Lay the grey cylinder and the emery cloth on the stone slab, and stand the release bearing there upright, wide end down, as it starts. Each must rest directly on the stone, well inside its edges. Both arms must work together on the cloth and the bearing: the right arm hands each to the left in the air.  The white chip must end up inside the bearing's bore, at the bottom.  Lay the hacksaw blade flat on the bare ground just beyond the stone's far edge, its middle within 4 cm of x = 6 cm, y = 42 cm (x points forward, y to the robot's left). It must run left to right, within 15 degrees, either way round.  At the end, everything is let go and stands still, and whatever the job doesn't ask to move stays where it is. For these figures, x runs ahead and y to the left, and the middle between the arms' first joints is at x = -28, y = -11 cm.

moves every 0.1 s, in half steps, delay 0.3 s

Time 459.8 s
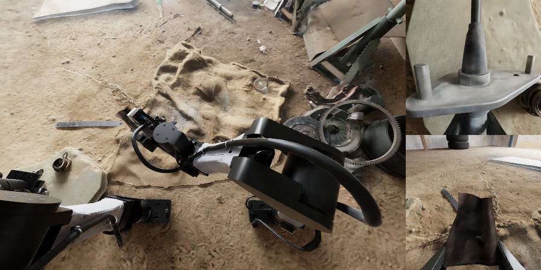C570 R444613302419520554556500583051 L371627248474596501513502599024

L492506487
L491500489495496504490
L489498487495496504490
L489498487495496504490
L491498489496496505490
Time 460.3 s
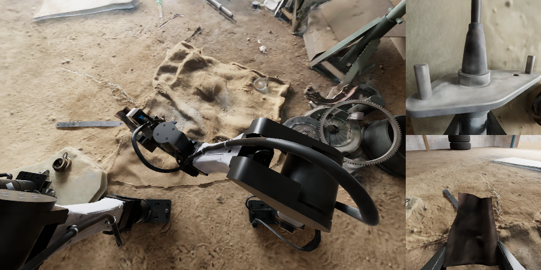C570 R444612301418519554555500583051 L371631248474596501513502599024

L491498489496496505490
L491500489496496502490
L491500489496496502490
L491498489496496505490
L489498487496496505490
L491500489498496503490
L491500489496496502490
L491498489495496504527
L489498487495496504527
L491500489495496504516
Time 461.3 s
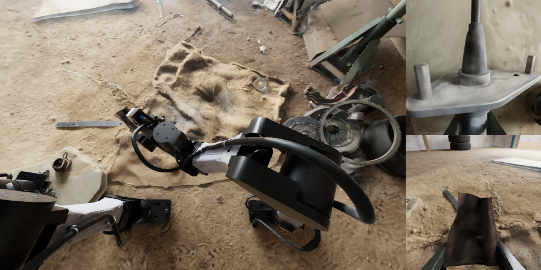C570 R444612302418519554555500583051 L371631248474596501513502599024

L491500489496496502500
L491500489
L492500487
L492476487
L492452487
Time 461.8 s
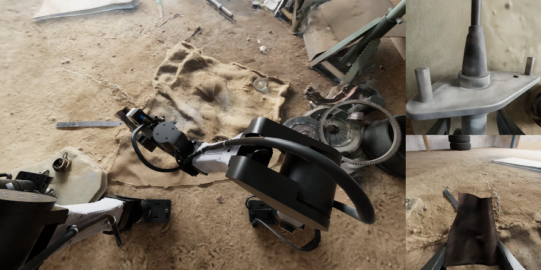C570 R444612302418519554555500583051 L371631248473596501513502599049

L487410491496496505500
L479374492499496512500
L494364515499502514500
L515374541499506514500
L553406578499514512509
L575430604499516509509
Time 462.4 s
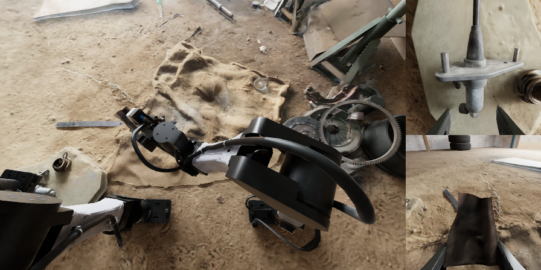C570 R444612302418519554555500583051 L373616248477597500513502599049

L591444613500516507509
L588448613501512508505
L588446613501508508507
L588446613503508510505
L586448617504506508508
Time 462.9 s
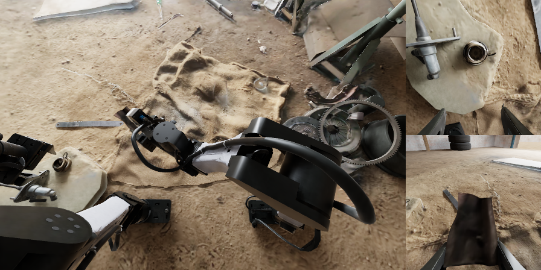C570 R444612302418519554555500583051 L392604272479598505534502594062

L588458618501506506506
L586464617501506506508
L586466614502506504505
L573484587504502505505
L565502564504500505500
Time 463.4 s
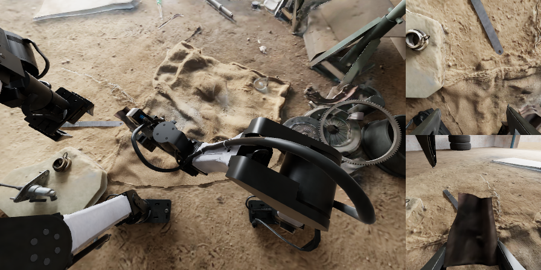C570 R444612302418519554555500583051 L415595298480598510550502586075

L548530525503496507500
L537546507503494507500
L518554488500492507500
L507542483500492507500
L495528489504494508500
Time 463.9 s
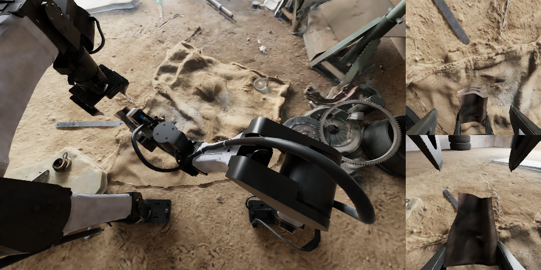C570 R444612302418519554555500583051 L431599311482598512555500583080

L491524491504496508500
L490526493501498508500
L489526495501498508500
L491516496501498508500
L489504495501498508500
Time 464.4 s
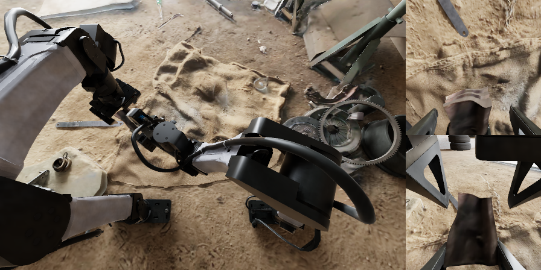C570 R444612302418519554555500583051 L433608309482598511554501584080

L490496497503498507500
L488496499503498507500
L490496497503498507500
L490496497503498507500
L490496497503498507500
L490496497503498507500
L488496499503498507500
L491494499503498507500
L493496500
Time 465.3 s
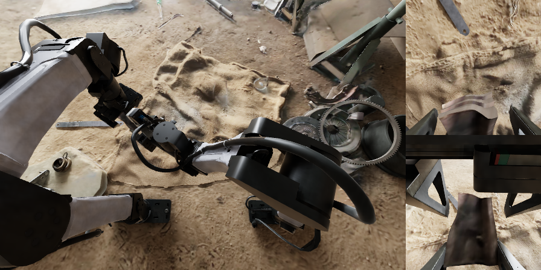C570 R444612302418519554555500583051 L433611309481598510553501585080

L496496499
L496498499
hold
hold
hold
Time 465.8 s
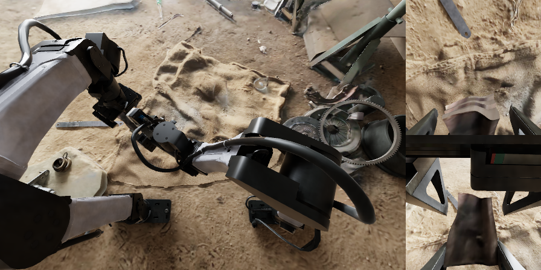C570 R444612302418519554555500583051 L432610309479597511553502585080

hold
hold
hold
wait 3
L502500501500500500492
L502500501500500500492
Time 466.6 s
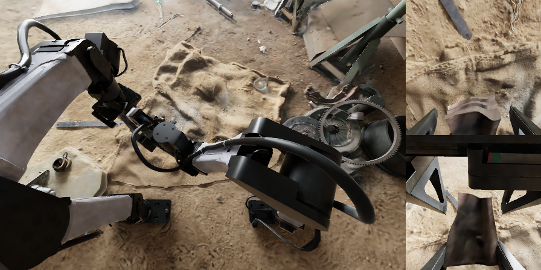C570 R444612302418519554555500583051 L432610309478597511552502585080

L500500500500500500484
L500500500498500499484
L500500500498500499484
L500500500500500500484
L500500500500500500484
L500500500500500500484
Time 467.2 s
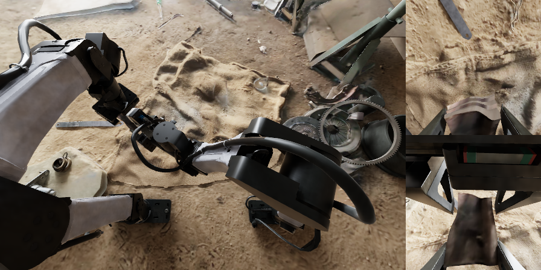C570 R444612302418519554555500583051 L432610309478597511553502585053

L500500500498500499484
L500500500498500499492
L500500500500500500492
L500500500500500500492
hold
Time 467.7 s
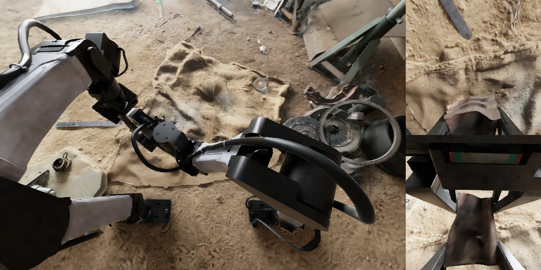C570 R444612302418519554555500583051 L432610309478597511553502585048

hold
hold
R500500500500500500518
R500500500500500500518
R500500500500500500511
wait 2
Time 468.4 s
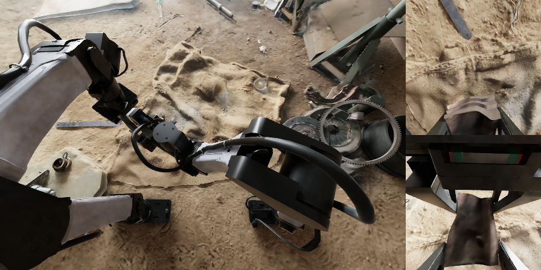C570 R444612302418519554555500583067 L432610309478597511553502585048

hold
R517496487 L485494511
R534492477 L468486521
R567490462498500496500 L441484509498502496490
R588474450497502498500 L423486494494504491490
R611458462494510495500 L415498446487510483490
R629462475487518491500 L416506412485514477490
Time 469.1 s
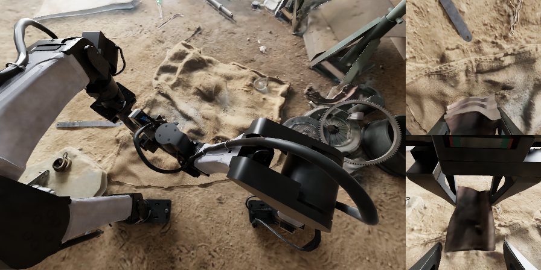C570 R448614299418521554555500584067 L428609310477597512551501586048

R651464493482528487509 L414510386486518472490
R661460506478536486509 L418514374485522469490
R663460510478538486509 L420518375486526468490
R659460509479538488505 L421520377486528468490
R657466508479538488507 L425524382489528467490
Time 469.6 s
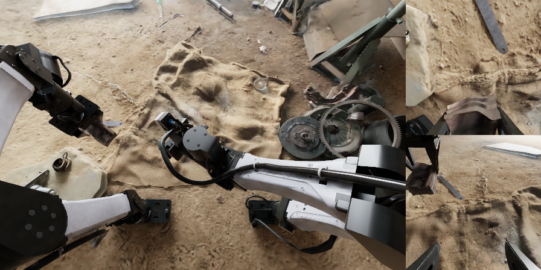C570 R474607295428537559564500577076 L406610290488599501547505588048

R657470508478538486505 L427530390489528467490
R648460511481536489506 L437542420494528474490
R635446511486532492500 L447550447498526482490
R606450507489524495505 L469558475501520488490
R582460503492516494500 L484568491503514492490
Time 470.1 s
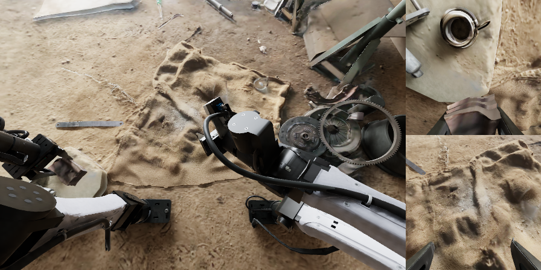C570 R510603297455560567583499556087 L390616263507599489553505585047

R540476499497504498500 L502564494501508491490
R512484497 L506554495500504490490
R497490493 L504546495499502492490
R497492493 L502544497500502493490
R499492494 L504532495500502493490
